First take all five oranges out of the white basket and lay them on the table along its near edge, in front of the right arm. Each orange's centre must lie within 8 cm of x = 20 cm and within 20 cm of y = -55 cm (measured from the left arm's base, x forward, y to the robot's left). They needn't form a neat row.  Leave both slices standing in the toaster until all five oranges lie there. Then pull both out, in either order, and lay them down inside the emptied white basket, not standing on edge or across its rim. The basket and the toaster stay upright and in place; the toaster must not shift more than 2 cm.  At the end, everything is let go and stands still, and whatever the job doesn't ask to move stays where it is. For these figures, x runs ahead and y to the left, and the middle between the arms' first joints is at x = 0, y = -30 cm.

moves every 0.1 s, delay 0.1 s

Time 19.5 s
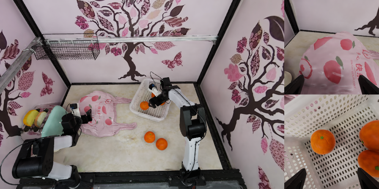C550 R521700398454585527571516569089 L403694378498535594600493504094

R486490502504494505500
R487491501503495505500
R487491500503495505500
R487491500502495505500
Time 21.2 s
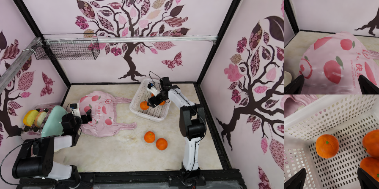C550 R518698398450582527567516573089 L403694378498535594600493504094

R498498501
R498498500
hold
hold
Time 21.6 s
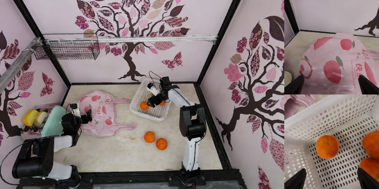C550 R518698399450582528566516573089 L403694378498535594600493504094

R495505500
R491511500
R481526502
R474541504
R473550506
R476551510498503500500
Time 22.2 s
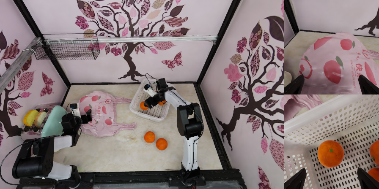C550 R509706399448581526563516576089 L403694378498535594600493504094

R483540513500504499500
R488531514501505499500
R493519512502504499500
R495511511502504500500
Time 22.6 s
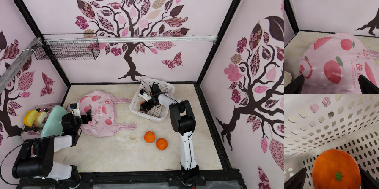C550 R504719401448582524564518575089 L403694378498535594600493504094

R499503510502504500460
R500499509502504500460
R501499507501503499460
R502501505501503499460
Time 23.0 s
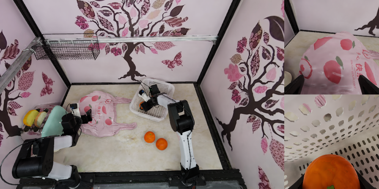C550 R503719403448581526564517575065 L403694378498535594600493504094

R502502504501503499460
R502503502500503499460
R504496501500503499490
R506489499499503499490
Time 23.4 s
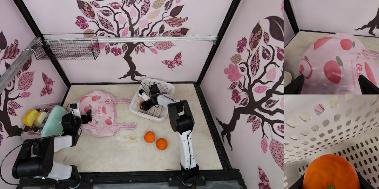C550 R503719403448581527564517575065 L403694378498535594600493504094

R511469495500503499490
R516448492
R525425484501499499490
R531408478503495500490
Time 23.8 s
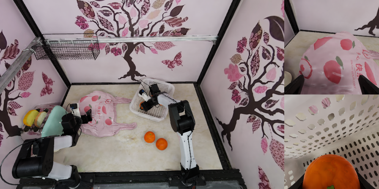C550 R504712400449582524564518574065 L403694378498535594600493504094

R541414463503491500490
R546430447500487500490
R548456430497483499490
R548478418495480499490
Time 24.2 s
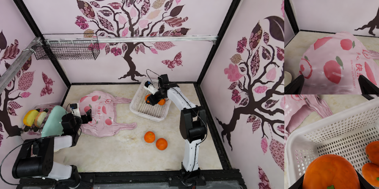C550 R517685392445580526557513581065 L403694378498535594600493504094

R547494411494478499490
R546499410496476499490
R543503412498475500490
R541507413498475501490
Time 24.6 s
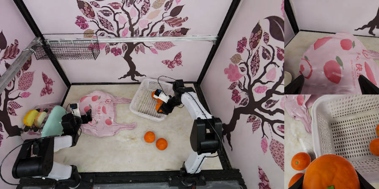C550 R533684368443582512541515590065 L403694378498535594600493504094

R536523420498476502490
R531538426498477502490
R520554441498478502490
R513562456499480502490
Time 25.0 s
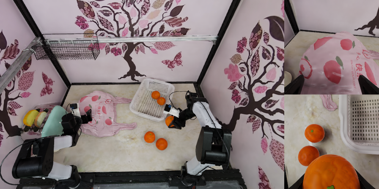C550 R545696347442581498522518596065 L403694378498535594600493504094

R506560475502485502490
R504559487502489501490
R503548494503494500490
R503538498503497500490
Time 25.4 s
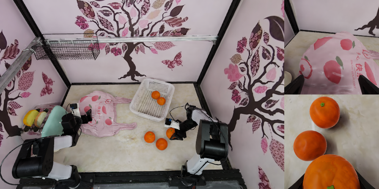C550 R546714341441580490508518598065 L403694378498535594600493504094

R503527497
R503520495
R502512492498501500522
R502506490496501500522
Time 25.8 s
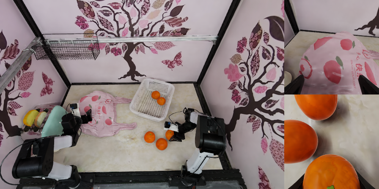C550 R546721343441581493506513599066 L403694378498535594600493504094

R501504488495501500520
R501503486494501500500
R501503486494501500500
R501502485494501500500
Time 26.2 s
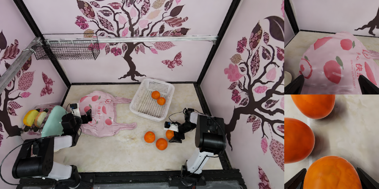C550 R546721344441581494506512599086 L403694378498535594600493504094

R503496486494502500500
R505489486494502500500
R510469489494502500500
R515449493495503500500
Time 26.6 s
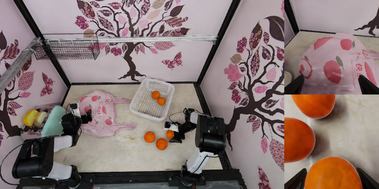C550 R547719343441580494507513599086 L403694378498535594600493504094

R515432507496508497506
R511426513495514496506
R499438525493520494500
R490451535491526493500
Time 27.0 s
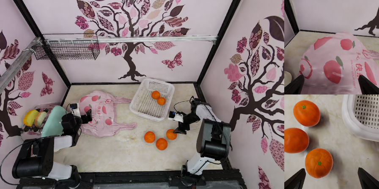C550 R552697356444583507517503598091 L403694378498535594600493504094

R480470546490530492500
R478483556491535492500
R480495565492539491500
R483499572495541489500
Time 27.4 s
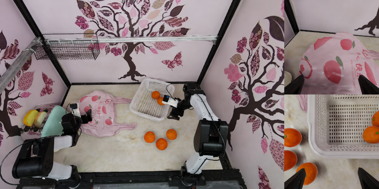C550 R542688375454587517539503592091 L403694378498535594600493504094

R484497577498542488500
R486496579500541488500
R489501575501538489500
R492507569500535489500
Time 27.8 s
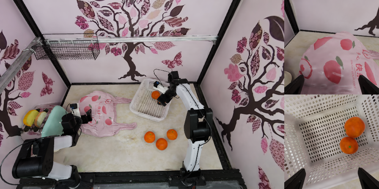C550 R533686402471590531566495575091 L403694378498535594600493504094

R498517551498529491500
R502523537497524492500
R507523516495517494500
R509519508496513495500
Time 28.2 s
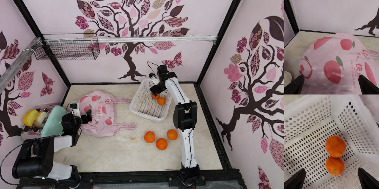C550 R529692419483591537580490560091 L403694378498535594600493504094

R509510500497509496500
R508504499498507497500
R506502499499505497500
R505502499499504498500
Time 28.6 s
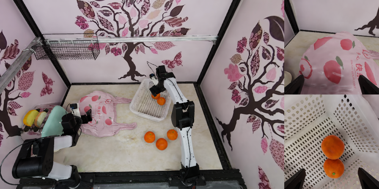C550 R530694420487592537582490556091 L403694378498535594600493504094

R505504498499504498500
R504504498499503498500
R504504498499503498500
R504504498499503498500
R504504498499503498500
R504504498499503498500
R504504498499503498500
R503502498
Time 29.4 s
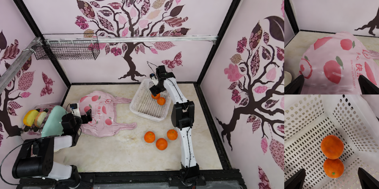C550 R530695419488593536583489555091 L403694378498535594600493504094

R502500499
hold
hold
R501498500
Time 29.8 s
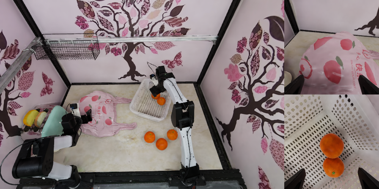C550 R531695419489593536584489554091 L403694378498535594600493504094

R501498500
R500504503
R499511505
R498528513
R497546518
R496557522
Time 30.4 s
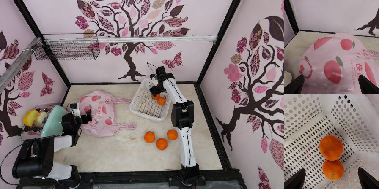C550 R530700422489592537584488554091 L403694378498535594600493504094

R496559522
R496547520
R496532520
R496514519504500501500
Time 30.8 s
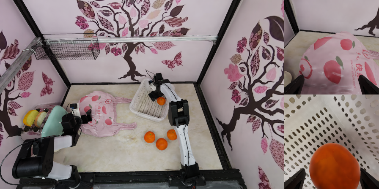C550 R530720425490594532584490554091 L403694378498535594600493504094

R497503517505500501500
R498499512504500501460
R499499508503500501460
R499500506502500501460
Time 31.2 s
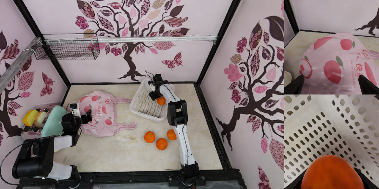C550 R529721428490593535584489554066 L403694378498535594600493504094

R500500505501500500460
R500501504501500500460
R500501503501500500460
R500492501
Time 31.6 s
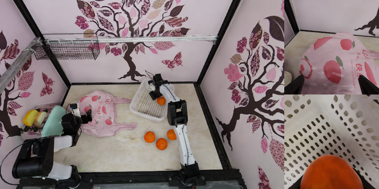C550 R529721429489593536584489554066 L403694378498535594600493504094

R501483499
R502458492
R504433487
R509411472501501501490
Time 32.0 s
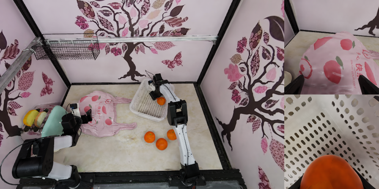C550 R529718427490594533584490554066 L403694378498535594600493504094

R513394459502503501490
R521404437502504501490
R528425422500506500490
R533460412497507500490
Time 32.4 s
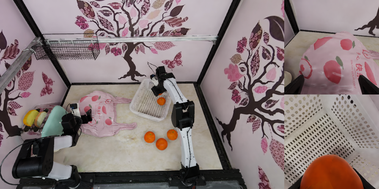C550 R533691409490594533585490552066 L403694378498535594600493504094

R535478418499508500490
R535490420500508500490
R536489422502509500490
R535486424503509500490
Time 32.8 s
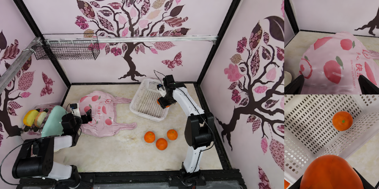C550 R543688379493596527588493548066 L403694378498535594600493504094

R534486423503509500490
R535489421502509500490
R535495416500509500490
R534510416498508500490
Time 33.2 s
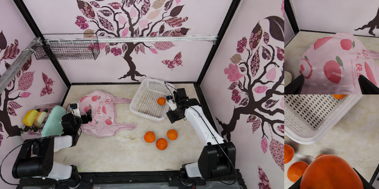C550 R554685353496595531592492539066 L403694378498535594600493504094

R531524417496507500490
R524548431495505500490
R517564446495503500490
R508570469496501500490
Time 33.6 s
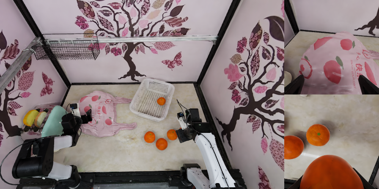C550 R564698328500596527595492530066 L403694378498535594600493504094

R503565490
R501548507505499500490
R501537514507499500490
R501523517508499501490
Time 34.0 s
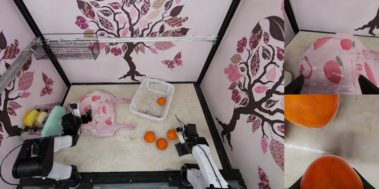C550 R564719321500598521595494530066 L403694378498535594600493504094

R501514516508499501490
R500505513507499501523
R500501509505499501523
R500500505503499501521
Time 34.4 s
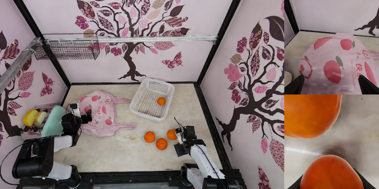C550 R564723324500597525595492530086 L403694378498535594600493504094

R499500502
hold
hold
hold
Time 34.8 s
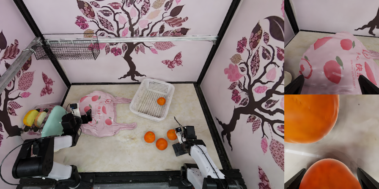C550 R565723325500596527595492529087 L403694378498535594600493504094

R500492498
R500483497
R498458499500498500500
R496436503500497499500
